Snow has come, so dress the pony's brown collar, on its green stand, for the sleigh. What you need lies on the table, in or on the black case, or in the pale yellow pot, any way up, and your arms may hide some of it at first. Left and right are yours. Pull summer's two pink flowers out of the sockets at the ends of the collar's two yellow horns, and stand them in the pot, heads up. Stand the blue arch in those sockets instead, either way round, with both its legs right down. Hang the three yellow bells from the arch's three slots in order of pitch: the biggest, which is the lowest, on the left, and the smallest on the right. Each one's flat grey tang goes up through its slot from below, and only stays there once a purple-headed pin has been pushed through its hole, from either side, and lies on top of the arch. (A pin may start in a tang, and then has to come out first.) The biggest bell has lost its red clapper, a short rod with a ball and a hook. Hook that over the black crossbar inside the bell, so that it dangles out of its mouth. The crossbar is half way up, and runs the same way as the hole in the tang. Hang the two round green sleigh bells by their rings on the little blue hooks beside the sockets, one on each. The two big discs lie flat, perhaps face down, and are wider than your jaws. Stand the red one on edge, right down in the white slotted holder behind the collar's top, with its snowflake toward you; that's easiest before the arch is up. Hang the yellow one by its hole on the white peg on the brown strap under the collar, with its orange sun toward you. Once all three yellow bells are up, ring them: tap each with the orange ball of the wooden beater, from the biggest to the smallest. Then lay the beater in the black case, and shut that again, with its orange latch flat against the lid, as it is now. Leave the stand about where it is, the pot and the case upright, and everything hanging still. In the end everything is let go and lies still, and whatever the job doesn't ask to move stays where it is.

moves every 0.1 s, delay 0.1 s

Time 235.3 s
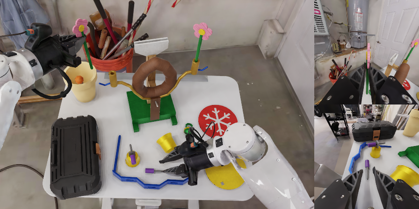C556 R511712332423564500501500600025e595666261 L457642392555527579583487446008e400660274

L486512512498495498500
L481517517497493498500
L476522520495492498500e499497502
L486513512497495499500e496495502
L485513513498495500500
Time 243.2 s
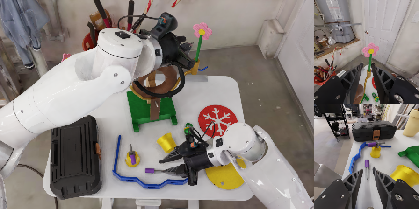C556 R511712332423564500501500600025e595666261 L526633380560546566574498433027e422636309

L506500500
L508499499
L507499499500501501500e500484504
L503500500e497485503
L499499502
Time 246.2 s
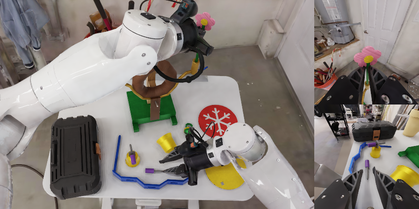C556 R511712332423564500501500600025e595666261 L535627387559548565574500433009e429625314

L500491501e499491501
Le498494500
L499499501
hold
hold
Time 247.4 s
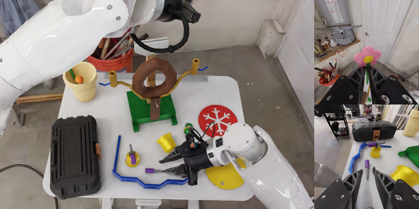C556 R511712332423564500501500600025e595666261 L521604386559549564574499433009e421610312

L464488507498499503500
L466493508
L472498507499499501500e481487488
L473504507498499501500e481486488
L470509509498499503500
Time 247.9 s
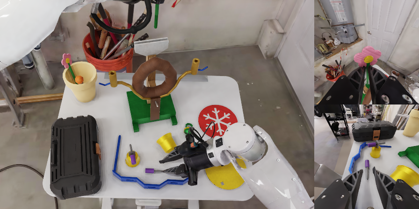C556 R511712332423564500501500600025e595666261 L504601388557553563574500433009e412603307

L466513511498499503500
L480508506
L479511507498499501500e488491490
L475514508498499501500e486489487
L464514513498497502500
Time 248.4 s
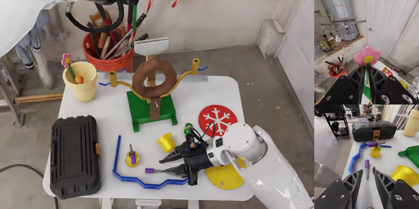C556 R511712332423564500501500600025e595666261 L490607393554557562576500434009e405601302

L480509507
L480511507498499502500
L476517508498500502500e491493491
L469520512498499502500e489492489
L471522512498499503500
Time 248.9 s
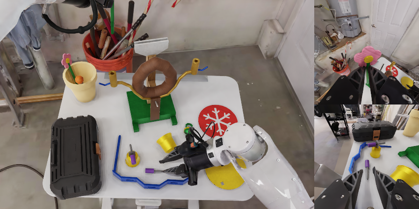C556 R511712332423564500501500600025e595666261 L477614397552560560576500435009e400600297

L474524511
L476526510498499501500
L479529510497498502500e496499496
L483531510e498498498
L483531510498499501500
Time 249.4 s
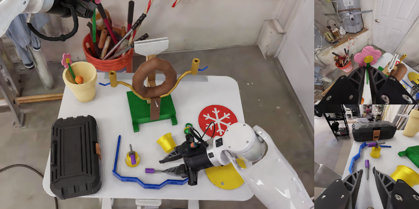C556 R511712332423564500501500600025e595666261 L466627402550563559577500436009e398601295

L484532509
L487534509498499502500
L487536509
L493523505
L492524505498500501500
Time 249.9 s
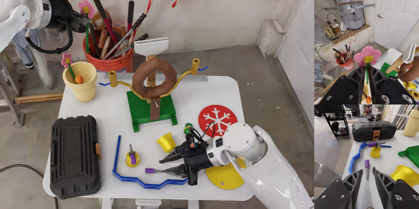C556 R511712332423564500501500600025e595666261 L459642406548566558578500437009e397604296

L491528508
L488537509498499501500
L493525505
L495524504498500501500
L494529506
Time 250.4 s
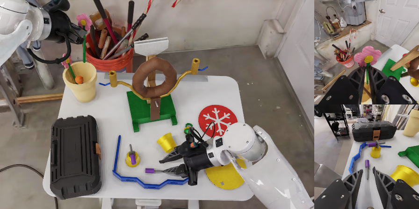C556 R511712332423564500501500600025e595666261 L455655409547567557578499437009e399609298

L491536506
L494536503
L499537500499499501500
L500534499
L501530499
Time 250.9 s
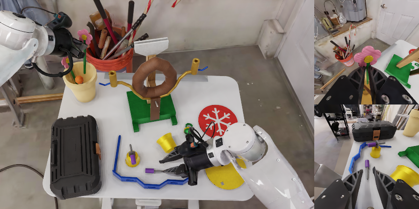C556 R511712332423564500501500600025e595666261 L453672411546568557578499438009e400614300

L499527500
L500524500
L500519500e502513501
L500511500e501510500
L500508500
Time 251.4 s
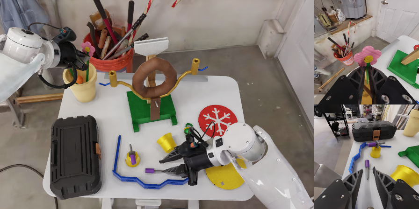C556 R511712332423564500501500600025e595666261 L452683411546569557578499438009e402619300

L500508501
L501510499
L501509499
L501509500
L501509500
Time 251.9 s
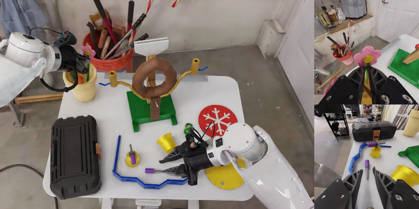C556 R511712332423564500501500600025e595666261 L452686411546568557578499438009e402621301

L500509499
L500506499
L501503499
hold
hold
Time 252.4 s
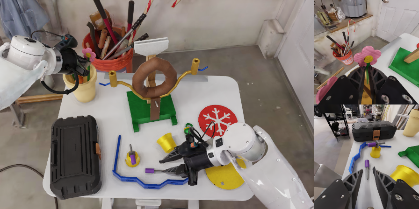C556 R511712332423564500501500600025e596665261 L452688411546568557578499438009e403622301

hold
R511496502504494496507 L501501500500500500520
R521492505508488492507 L500501500500500500520
R526490509510486491511 L500500500500500500512
R525491508510486491508
R526492509510486491511e514478515 L494489493
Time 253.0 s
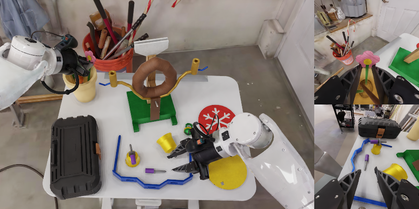C556 R520709335431572495480488597038e599660266 L452688411546568557578499438027e401621299

R526492508510486491508e515475515 L488478486
R528494508509486490509 L485471485
R527495507509486489506 L489471484
R527496508508487490500 L494482491
R526497508508487490500e509478511 L500493498
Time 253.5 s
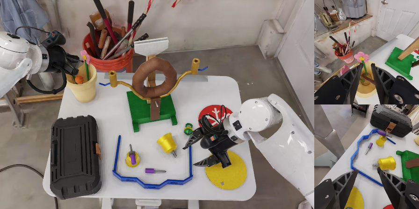C556 R534706339446584492453478585050e604651273 L446678404546568557579499438027e395618294

R528499509508487489500e510476511 L502498500
R530500508507487488500
R530503508506487487500
R530504508506487487500
R530505508506487487500e505483507
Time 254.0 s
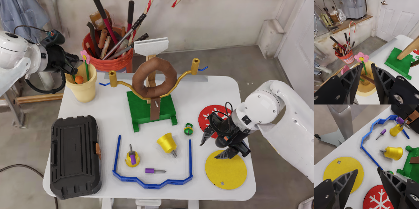C556 R549707344468595494429480567050e606643277 L447678404546568557578499438027e394617293

R530507508505488487500e505481507
R530509508504489487500
R523509506503491490500
R518507504502493492500
R515506504501494493500e502489505
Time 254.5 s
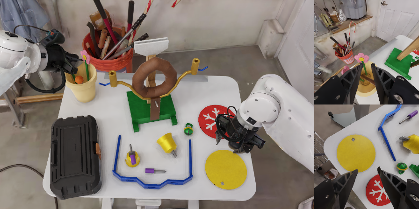C556 R563711348488599498415491552050e607638279 L447677404546568557578499438027e394617293

R512505503501495494500e502487506
R512504503501497495500
R508503502501497496500
R507503502501497497500
R506503502501497497500e502491503
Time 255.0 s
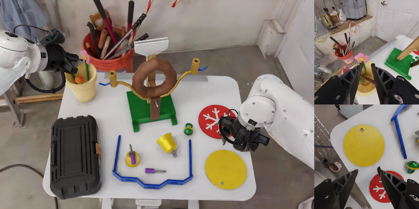C556 R568713349496600499411497546050e607635281 L447677404546568557578499438027e394617293

R506503502501498497500e502489504
R509502502500498496500
R505501501
hold
hold
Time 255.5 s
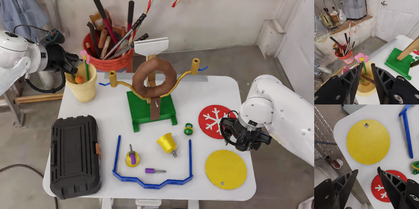C556 R570713350500600500410500543050e607633282 L447677404546568557578499438027e394617293

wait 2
R499510501
R499520502
R498520499
R499513498
R496506494
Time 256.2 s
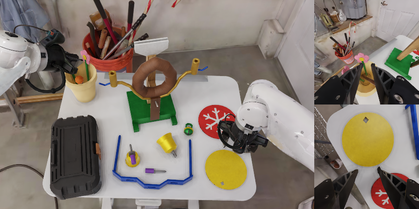C556 R570720350501600500410501543050e607635282 L447677404546568557578499438027e394617293

R494503488e505493495
R492501484e507491493
R492501483
R490501481
R490501479
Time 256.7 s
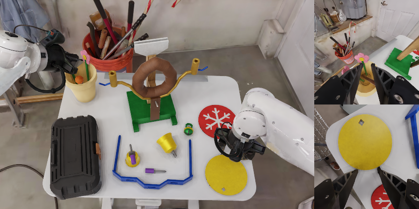C556 R566720343501600500410501543050e608633280 L447677404546568557578499438027e394617293

R493501485
R494501488
R494501488
R494501488
R496501490
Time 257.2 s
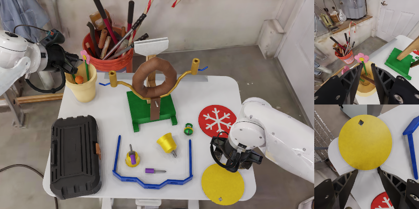C556 R563720337500600500410500543050e610632278 L447677404546568557578499438027e394617293

R497501493
R497501493e503493499
R497501492e503493498
R497500493
R497500494
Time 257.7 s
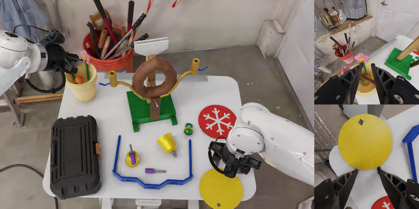C556 R561720334501600500410501543050e611631277 L447677404546568557578499438027e394617293

R499500496
R500501498
hold
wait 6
R501487501
R501475502
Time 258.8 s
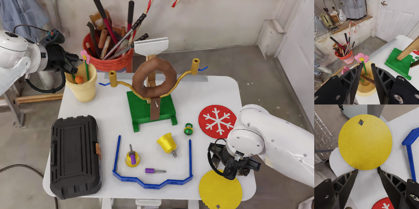C556 R561719332501600499410501543050e612629275 L447677404546568557578499438027e394617293

R502462501503500504496
R502457496505501507500
R505455494506503506492
R503455493505502506494
R502462494505502506492
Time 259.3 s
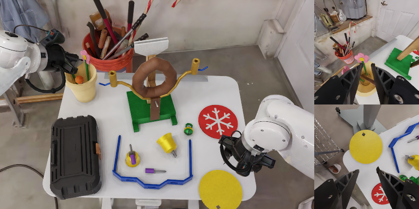C556 R563699329491599504412490546042e617621265 L447677404546568557578499438027e394617293

R502468496505502506494
R502474494505502506492
R503476494506503506494
R503480491506503506500
R504483491507503507500
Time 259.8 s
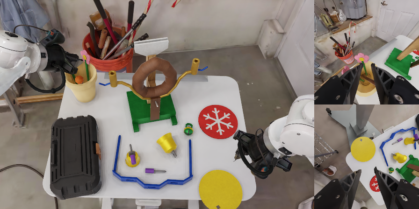C556 R564686325479597514416475549032e619612249 L447677404546568557578499438027e394617293

R504486489508504508500
R504489487508505508500
R504493486508505509500
R504496485509505510500
R505500483510506510500
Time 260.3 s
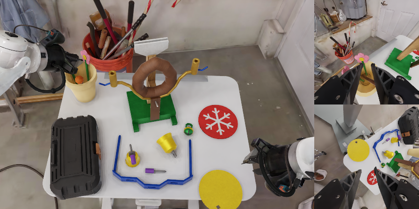C556 R566681319465588531427453550032e615602227 L447677404546568557578499438027e394617293

R504502482510506511500
R503505481511507512500
R504507481511508513500e477490466
R503510481511508513500e481494474
R505513481511508512500
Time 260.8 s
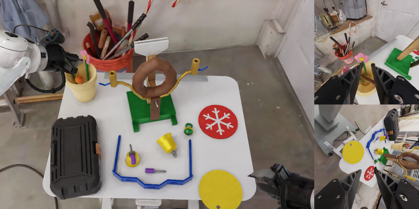C556 R568683311452569554446428544032e606598208 L447677404546568557578499438027e394617293

R504513483510507512500
R504514486510507512500
R503516488510507511500
R502518488509506510500
R500519490509505509500
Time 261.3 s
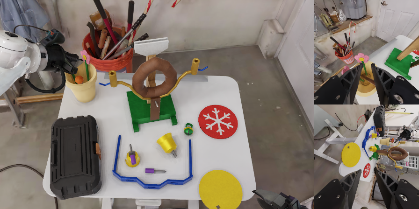C556 R570690304447546571468411533032e604602203 L447677404546568557578499438027e394617293

R500520491509505508500
R499522492508505508500e514521514
R498523494508504508500e515524518
R497526495507503507500
R497528497507503506500
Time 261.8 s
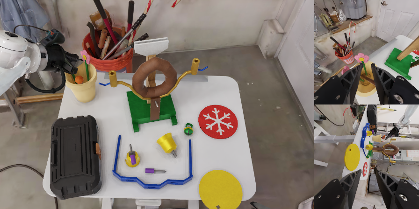C556 R569700301448525581484403520032e607615208 L447677404546568557578499438027e394617293

R495530498508503506500
R495529499508503505500
R495526499507503504500
R498514501504502503500
R499511502503501502500e494519502
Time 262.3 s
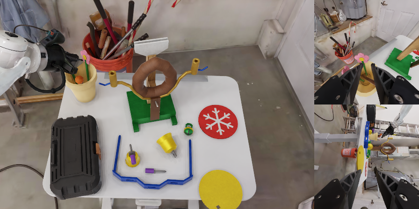C556 R567713299450511586494401509032e606634210 L447677404546568557578499438027e394617293

R499512502504501502500
R498513500504502502500
R499510501503502502500
R499508501502501502500
R499507501502500502500
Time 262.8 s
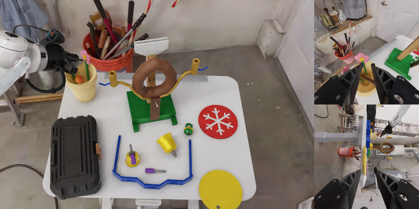C556 R566718299452504588498400503032e602643210 L447677404546568557578499438027e394617293

R499507501502501502500
R500507502503501501500
R499506501
R500503502
hold
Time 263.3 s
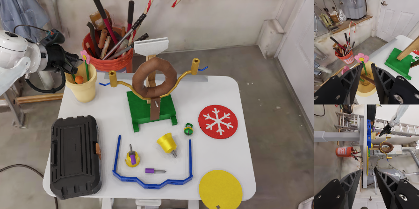C556 R566721299453500588499400500032e599648211 L447677404546568557578499438027e394617293

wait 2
R495500511
R490500521501500501500
R487497526
R487498526
R493498515
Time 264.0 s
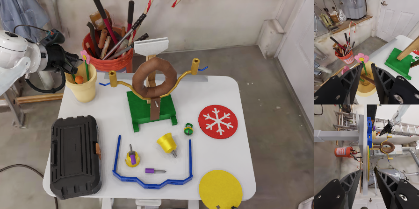C556 R561721308453500588500400500032e598651212 L447677404546568557578499438027e394617293

R498498505
R500500500501501500469
R500500500501501500469
R500500501500500500483
hold
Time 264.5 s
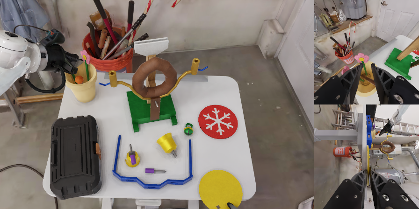C556 R560720309453498588500400498004e598652213 L447677404546568557578499438027e394617293

hold
hold
R500487500
R500475500
R500469500
R500469499
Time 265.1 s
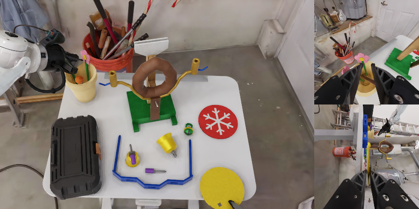C556 R561712309453499588500400499004e600647212 L447677404546568557578499438027e394617293

R499482499
R499495499
hold
hold
R494490508493498502498
R487480516487497504498
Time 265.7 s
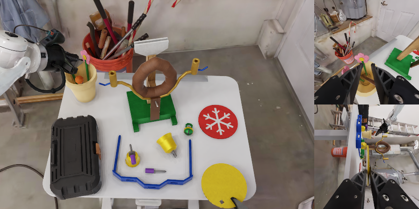C556 R560708310453503588501400504004e605639212 L447677404546568557578499438027e394617293

R481471519486495505498
R481472517485495506498
R482473517487495506498
R483476516487495505498
R484478517487496505498
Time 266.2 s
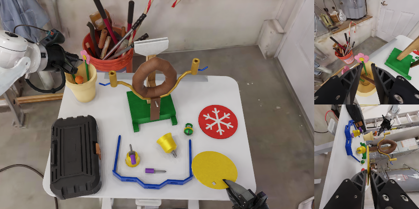C556 R552696320446522581509406532004e612625217 L447677404546568557578499438027e394617293

R483478517487496505498
R483479518487495505498
R483480519487495505498
R484482520486495505498
R483482521486495505498
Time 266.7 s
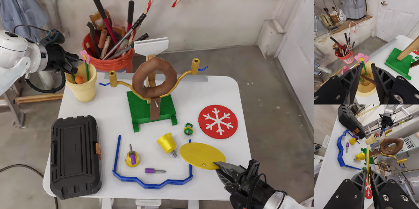C556 R543688328437538568515420559004e615620224 L447677404546568557578499438027e394617293

R483483522486495505498e512494534
R483485522485495506498e511493540
R485489522484495505498
R486489523485495505498
R486491524485496504498
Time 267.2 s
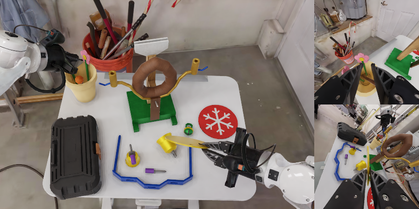C556 R534681338427549548516444581004e619617244 L447677404546568557578499438027e394617293

R487495524485496504498
R488497523485496504498
R490499523485496503498
R491501522486497502498
R492503522486497502498
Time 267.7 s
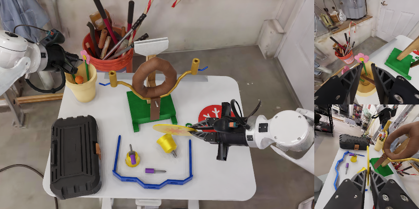C556 R527680349421555527513472595004e616612268 L447677404546568557578499438027e394617293

R493507521486497502498
R493509521487497501498e483503539
R493512522486497501498e480507539
R492512524484498502498
R492513521486498501498
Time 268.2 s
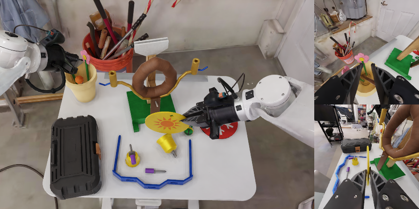C556 R522684358418557505507500600004e607612288 L447677404546568557578499438027e394617293

R492512517490498501498
R493510513492499500498
R497506508496500500498
R496504504
R493504502
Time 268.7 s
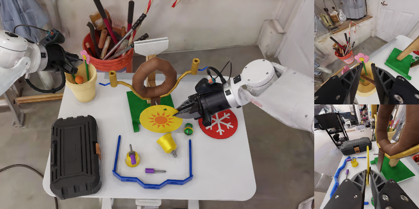C556 R518689364418557497505512599004e597614299 L447677404546568557578499438027e394617293

R491503501
R493503501
R493503501
R493503501499500500498
R494503501
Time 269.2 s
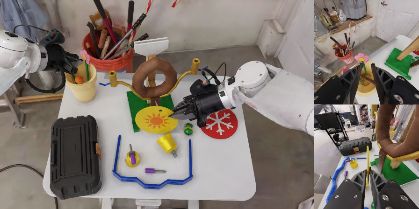C556 R514690364418557497505512599004e596615301 L447677404546568557578499438027e394617293

R496502501
R498500501
hold
hold
R500500503
R500500506500500502498
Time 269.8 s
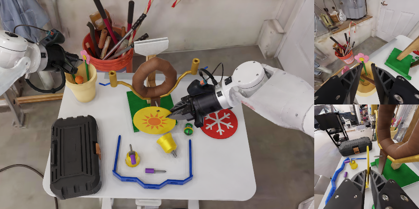C556 R514691364418557497505512599004e595616302 L447677404546568557578499438027e394617293

R500500506
R500500506500500502498
R499499504
hold
R499501503
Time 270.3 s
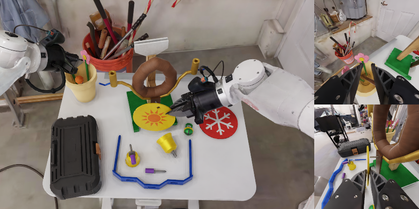C556 R514691367417555497504513599004e593617303 L447677404546568557578499438027e394617293

R498502505
R499502507501499499498
R499502507501499497498
R499502506501500497498
R500502506502500497498
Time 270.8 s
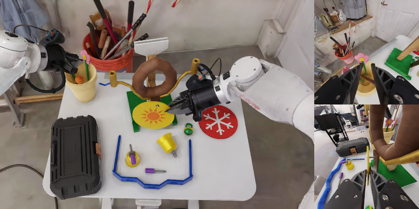C556 R512691370418557497504512599004e590617305 L447677404546568557578499438027e394617293

R501503507503500495498
R501503508503499494498
R500501504502499497498
hold
hold
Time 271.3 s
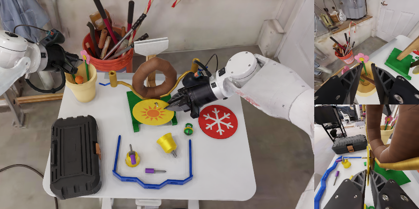C556 R512692372421561498504508600004e589616306 L447677404546568557578499438027e394617293

hold
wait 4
R500500500500500500518
R500500500500500500518
R500500500500500500512
R501500500
